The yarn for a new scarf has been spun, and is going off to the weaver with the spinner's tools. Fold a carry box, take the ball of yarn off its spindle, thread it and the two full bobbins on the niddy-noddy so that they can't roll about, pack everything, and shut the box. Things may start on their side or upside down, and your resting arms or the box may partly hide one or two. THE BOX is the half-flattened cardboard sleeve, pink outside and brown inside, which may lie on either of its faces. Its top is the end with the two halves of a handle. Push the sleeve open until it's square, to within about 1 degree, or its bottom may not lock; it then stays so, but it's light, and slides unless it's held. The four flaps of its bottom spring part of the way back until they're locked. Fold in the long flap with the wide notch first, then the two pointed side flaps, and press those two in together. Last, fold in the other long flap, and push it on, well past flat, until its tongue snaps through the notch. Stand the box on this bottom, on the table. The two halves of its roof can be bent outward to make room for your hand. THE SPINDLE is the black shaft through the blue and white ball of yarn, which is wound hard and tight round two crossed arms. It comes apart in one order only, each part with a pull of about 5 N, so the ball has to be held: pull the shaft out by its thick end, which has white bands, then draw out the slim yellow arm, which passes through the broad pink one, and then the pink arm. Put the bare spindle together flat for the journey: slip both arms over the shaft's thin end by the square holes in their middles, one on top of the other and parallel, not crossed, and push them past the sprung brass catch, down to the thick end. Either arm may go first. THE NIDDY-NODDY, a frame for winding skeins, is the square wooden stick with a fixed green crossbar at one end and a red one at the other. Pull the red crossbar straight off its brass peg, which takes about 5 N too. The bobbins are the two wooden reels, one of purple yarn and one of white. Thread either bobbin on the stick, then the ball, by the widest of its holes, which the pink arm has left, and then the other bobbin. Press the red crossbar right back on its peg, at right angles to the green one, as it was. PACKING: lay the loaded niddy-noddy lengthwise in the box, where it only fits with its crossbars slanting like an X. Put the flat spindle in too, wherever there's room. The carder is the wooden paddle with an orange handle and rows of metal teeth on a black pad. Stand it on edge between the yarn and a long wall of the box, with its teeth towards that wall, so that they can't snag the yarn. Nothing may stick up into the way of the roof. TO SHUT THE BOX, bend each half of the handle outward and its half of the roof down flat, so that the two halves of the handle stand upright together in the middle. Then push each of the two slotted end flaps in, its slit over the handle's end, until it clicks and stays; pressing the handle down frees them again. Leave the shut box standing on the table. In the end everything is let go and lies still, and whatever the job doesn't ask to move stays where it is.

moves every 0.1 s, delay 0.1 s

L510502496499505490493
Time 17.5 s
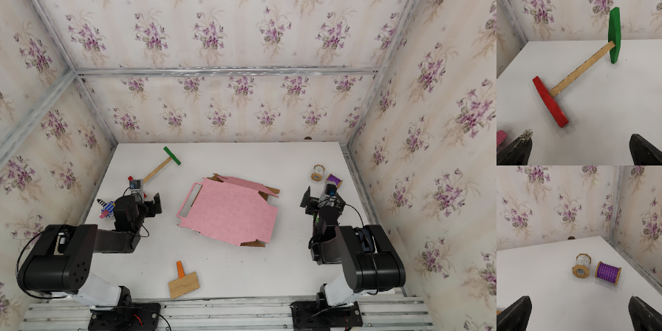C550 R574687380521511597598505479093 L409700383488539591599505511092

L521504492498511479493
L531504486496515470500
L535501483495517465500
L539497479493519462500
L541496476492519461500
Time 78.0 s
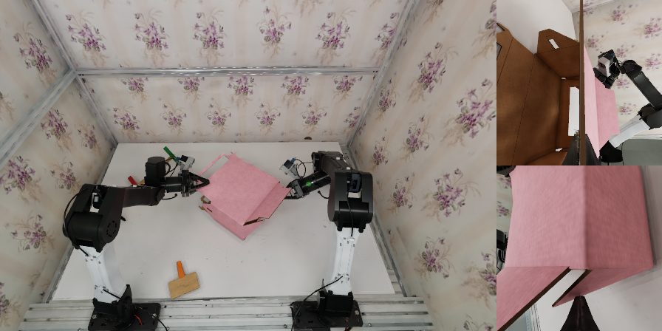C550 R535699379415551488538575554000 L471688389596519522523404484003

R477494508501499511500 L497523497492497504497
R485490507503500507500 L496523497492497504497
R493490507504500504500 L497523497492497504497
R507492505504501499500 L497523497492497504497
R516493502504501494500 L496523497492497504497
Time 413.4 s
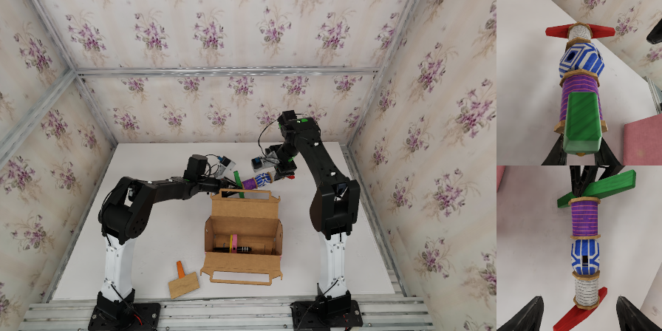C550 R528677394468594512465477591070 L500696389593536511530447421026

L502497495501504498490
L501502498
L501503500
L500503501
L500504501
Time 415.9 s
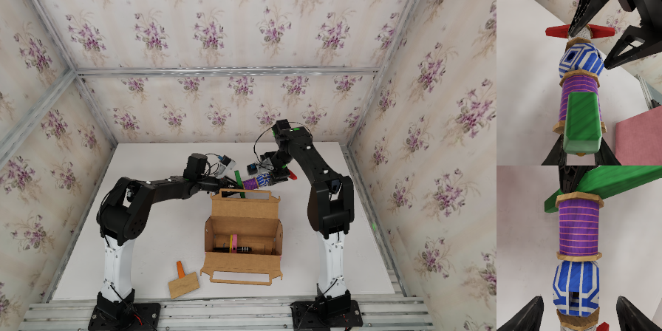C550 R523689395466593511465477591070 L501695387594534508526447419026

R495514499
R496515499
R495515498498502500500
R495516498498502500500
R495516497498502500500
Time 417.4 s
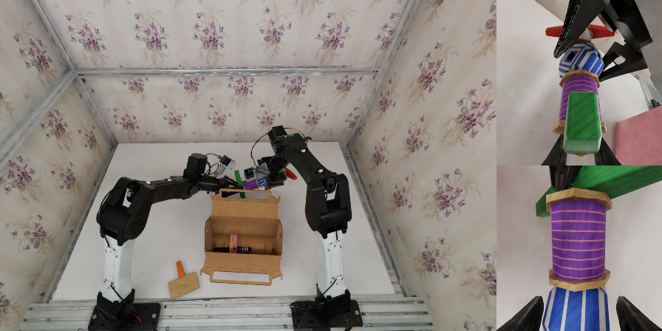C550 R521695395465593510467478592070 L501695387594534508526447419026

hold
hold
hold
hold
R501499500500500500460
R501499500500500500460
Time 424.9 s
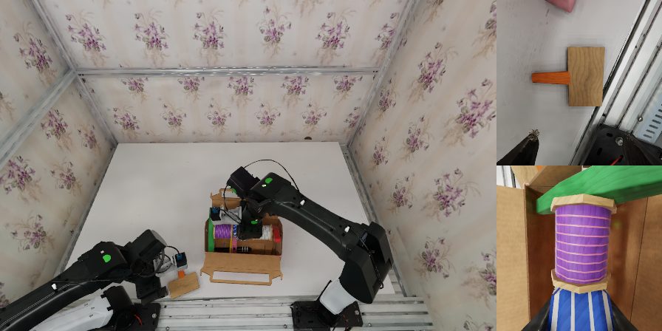C550 R502680335471596500501500600043 L444701305523597508539499408080

R501498502503500500490
R501497501503500500490
R501497500503500499490
R501497500
R501497501
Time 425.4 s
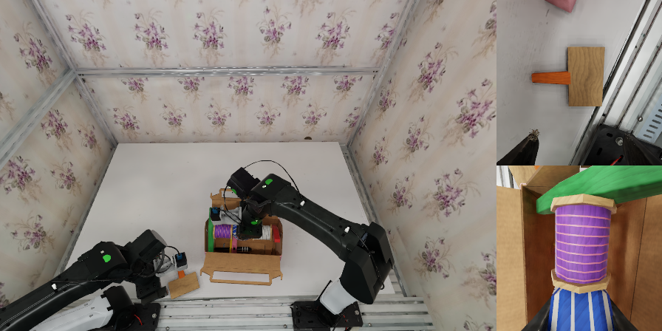C550 R502680336470595502501499600043 L444701305523597508539499408080

R501498501
hold
hold
hold
hold
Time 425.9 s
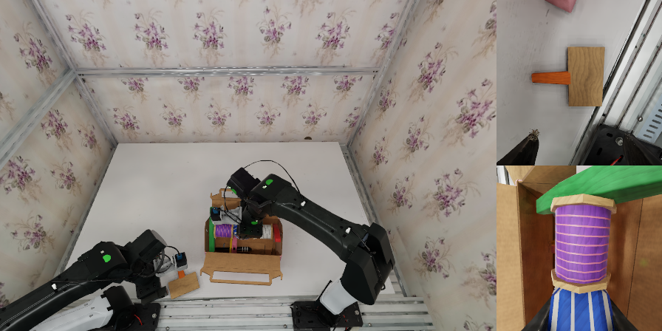C550 R502679336471596503501497600043 L444701305523597508539499408080

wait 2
R500508500 L502509500501500499500
R499518500 L505518499
R499527500 L507527498502500499500
R499533500 L508531498502500498500
R497534502 L509528502503498498500
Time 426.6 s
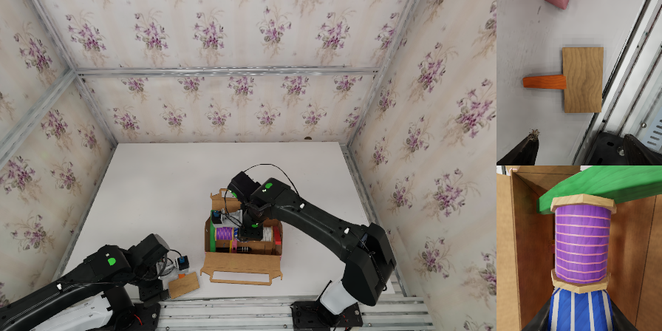C550 R503685335472596502501498600043 L445707304524597507537498407080

R495533503501502502490 L509525505504497498500
R495533504501502502490 L509520506504498498500
R495532504 L507518506503498499500
R495523505 L504512506503497499500
R495521504 L503512505503498499500
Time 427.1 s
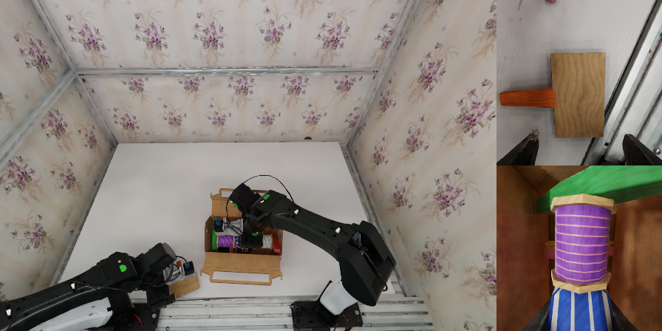C550 R503696335471596503501497600043 L448715304526596509538499407080

R496521503 L502514505
R498524502 L501516504
R500526501 L501515503
R500525501 L501510503
R500525501 L500506503
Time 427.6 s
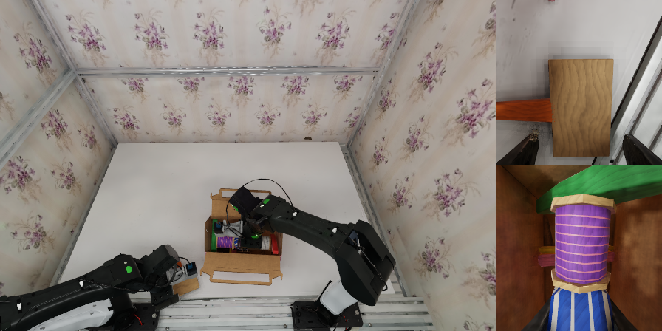C550 R502699336469595505502496600043 L449719305527596510538499407080

R500523500 L499504502
R500522501 L497505501
R500522500 L496505500
R501522500 L495505500
R501520499 L496505499
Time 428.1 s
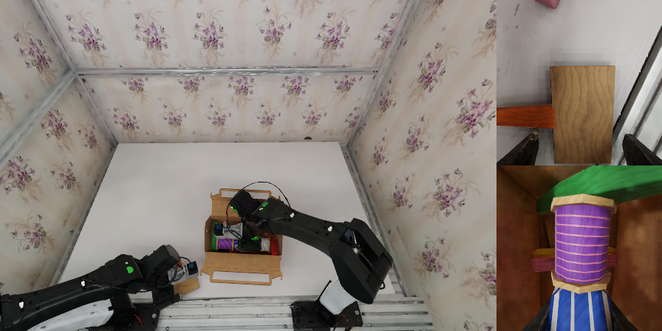C550 R501703336469595505502495600043 L450719306527596511538500408080

R501517499 L497503500
R501515499
R502515499
R502515499498501498490
R503515498498501498490
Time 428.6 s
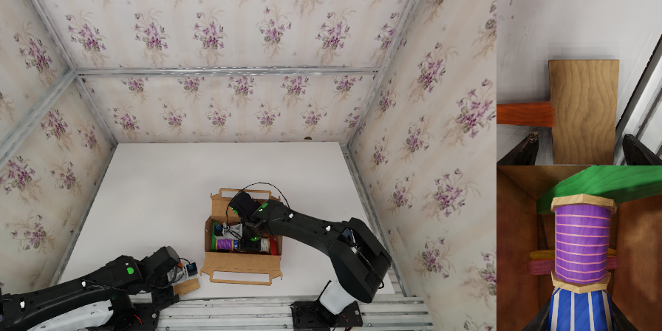C550 R501704336469595505502495600043 L449720306526596511539500408080

R503513498498501498490
R501507499
R500502500
R500502500
R500502500
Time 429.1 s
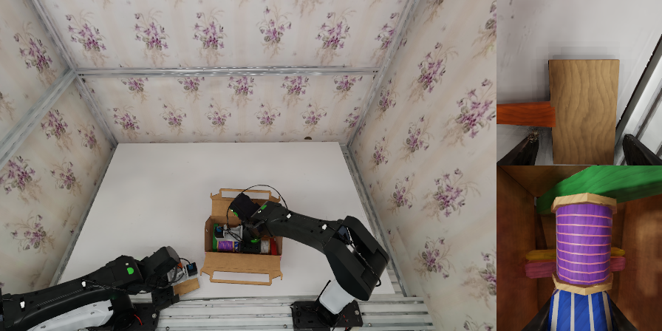C550 R502707336470595504503496600042 L449720306526596511539500408080

hold
hold
hold
hold
R500501499499500499516 L500500500500500501460
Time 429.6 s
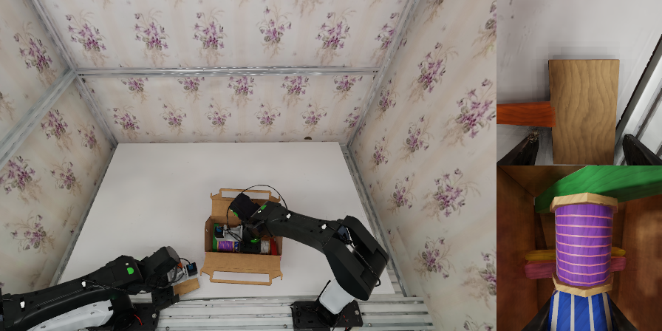C550 R502707336470595504503496600042 L449720306526596511539500408080

R500501499499500499516 L500500500499500501460
R500501499499500500515 L500499500500500500460
L500499500500500500460
R501496500 L500499499500500500460
R501497499 L500499500500500500460
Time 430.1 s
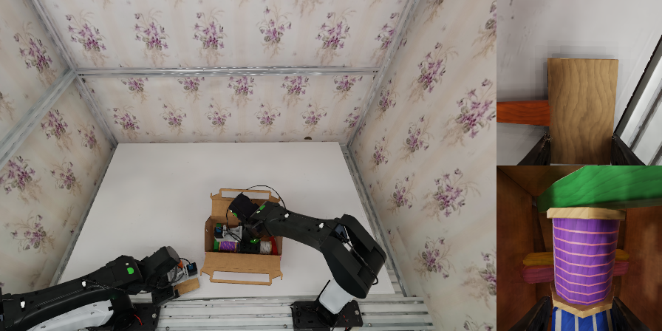C550 R501708336471596504503497600057 L449720306526596511539500408053

R501483499 L499484500
R501469499 L498470500
R500455500 L499457507502502500490
R499447500 L500450515505504499490
R502444498 L495451528508508500490
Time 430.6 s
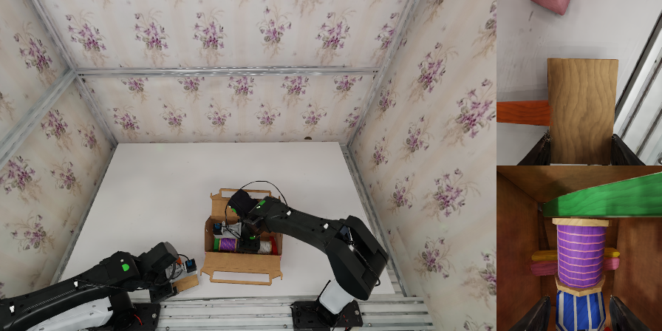C550 R500698337470595505503496600057 L450709308527595514539502408053

R505444495 L492453536511512502490
R501444498497505500490 L487453542514516503490
R497444500496510502490 L487453542515519504490
R488448506493520506494 L481452542517520505490
R481455511489528508500 L478451541518521506490
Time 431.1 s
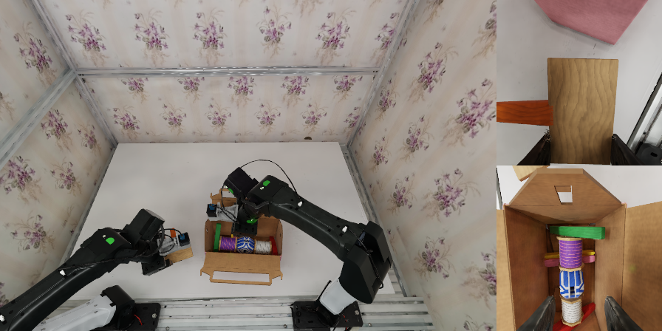C550 R497674340465593509510494599048 L443692326525593528533519408053

R475461514486533510500 L474452540520524512490
R473464516484535511500 L473455539522526518490
R472463515483536514500 L480466533522526523490
R472461514482537516500 L484474530522523526490
R472467513480536517500 L490480527522520526490
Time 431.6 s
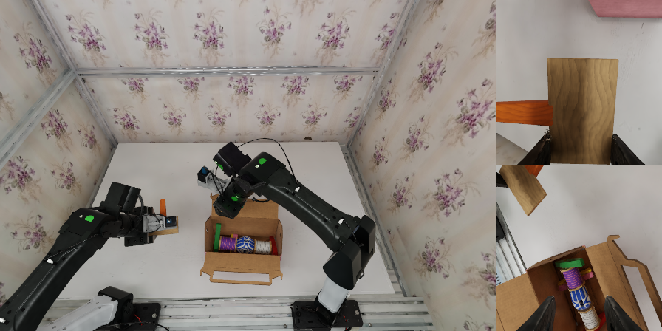C550 R485658348454588514549512586048 L433678340515589544506544410053

R472471513480536517500 L494479529523517526490
R472479513479534517500 L498478530525516526490
R473482513480532517500 L499478530526514526490
R471483514480531518500 L501478528527512526490
R468481516481531520500 L503475526528510526490
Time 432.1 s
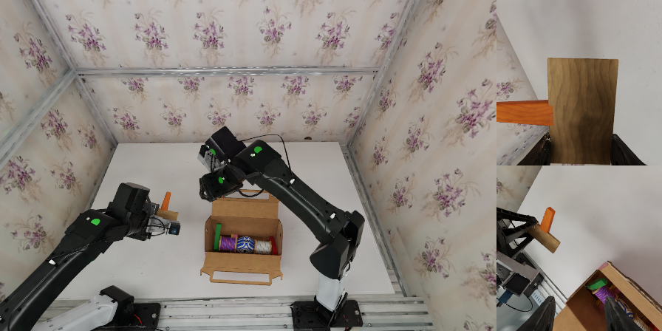C550 R476650352444581516574540554048 L433675348500578562470559425053

R466479518480530521500 L505470523529508525490
R465479518480530522500 L506465520530506524490
R470481516483524519500 L506462516530503522490
R476484512487519516500 L506460512530501521490
R483487509493511511500 L501467510523498514490
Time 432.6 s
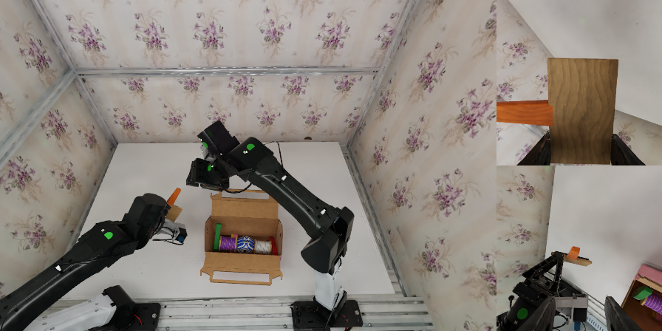C550 R467645357434573519576564516048 L437668352490555583441564450053

R488489507497506508500 L497474508517497507490
R491492506500503505500 L495480506511496502490
R492493505501501504500 L496485504508497500490
R493494505502501503500 L498488503506498499490
R493494505502500503500 L500490503505499499490
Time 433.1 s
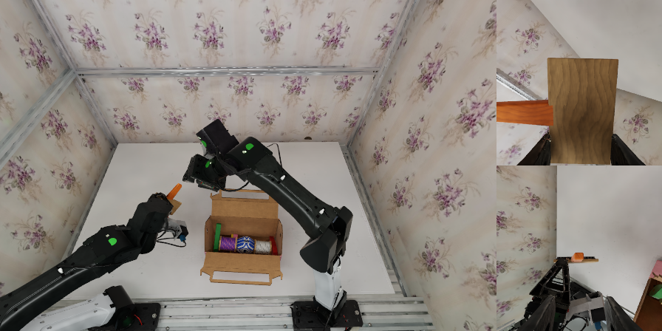C550 R465644358432571520573568508048 L437664354484545588437564456053

R494496505502500502500 L500492502504500499490
R496497503 L501495501503500499490
R498499502 L501498500
hold
hold
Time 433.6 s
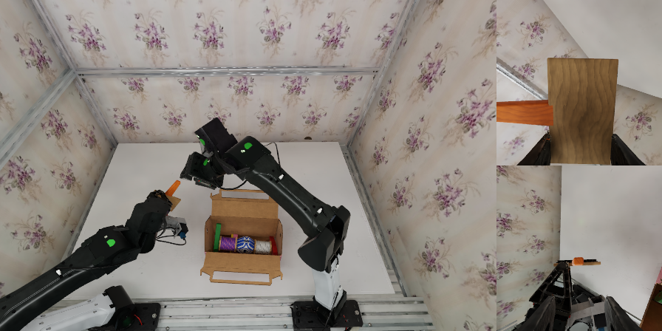C550 R464643359431569521572569509048 L437661355484541590438567458053

hold
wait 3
R489509503501500501500
R479517506
R473522507
R480523507500501500500
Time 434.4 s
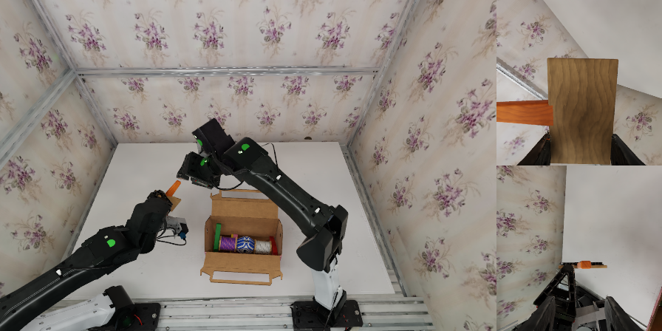C550 R459644359429567521570570512048 L437661355484541590438567458053

R485522508
R489516508
R488513508
R492513506
R493514506
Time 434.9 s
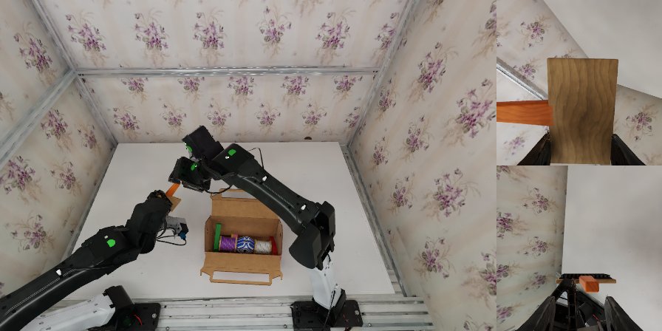C550 R453650361429567520570571512048 L437661355484541590438567458053

R495511506
R495510506
R494511505
R494510504
R494509504
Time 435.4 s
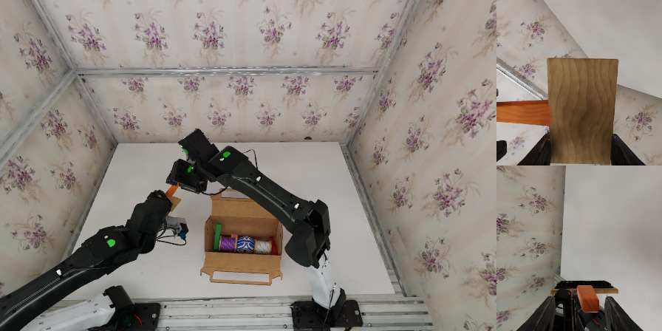C550 R450653362429567520570570511048 L437661355484541590438567458053

R496507504
R498505504
R500503504
R501502504
R501502503
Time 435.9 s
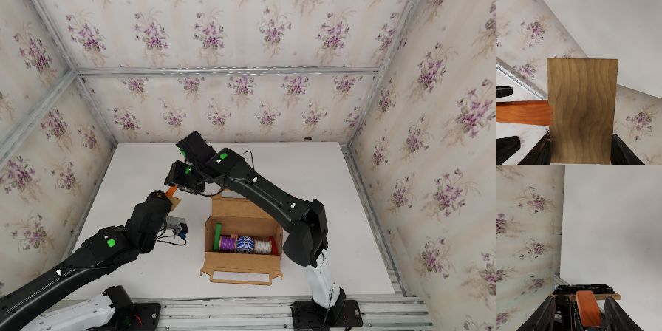C550 R449654362429567521570570511048 L437661354484541590438567458053

R501502503
R501502502
R501502501
R500502500
R500502500
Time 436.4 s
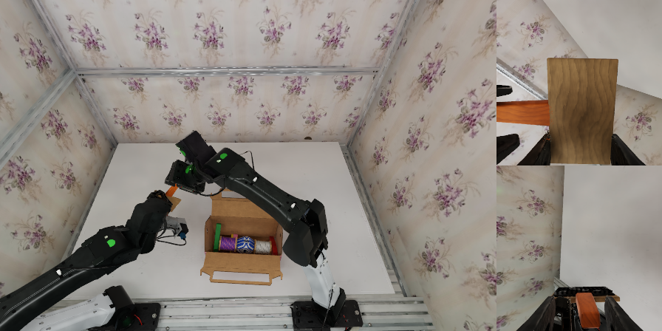C550 R449654363429567522570570511048 L437662354484542590438567458053

R500502500
hold
hold
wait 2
R502502500500500500460
R504504500500500500460
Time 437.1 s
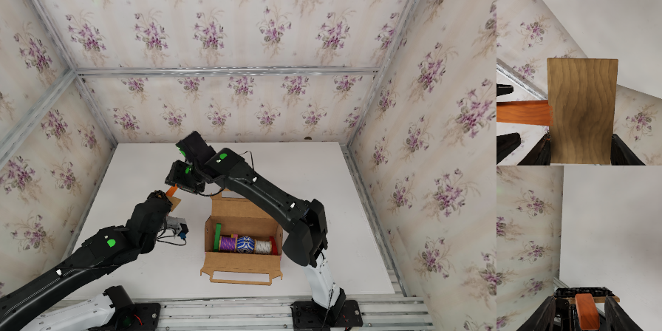C550 R449655363430568522571570510028 L437662354484542590438567458053

R504504500500500500472
R503499499500499501484 L502498501
R503495499501499501484 L503495502
R504495499501499501484 L503495502
R503495498 L503495502
R503495498 L503495502
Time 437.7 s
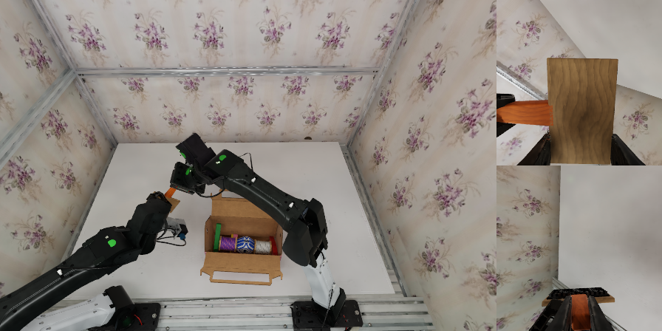C550 R449657363430568521571570509017 L436663354482542589438566456053

R503495497 L503495502501502499524
R502495498 L503495502501501499524
R502495497 L502495502501501499521
R501491498 L497497500
R501491498 L496499499
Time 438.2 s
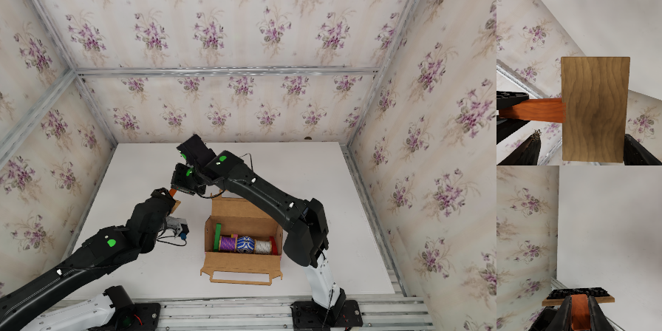C550 R450658363431569521571569510017 L438662355486542590437566459076

R501492499 L496499499
R501492499 L496499499
R501493499 L496500499
R501495499 L496502499
R500496500 L496502498
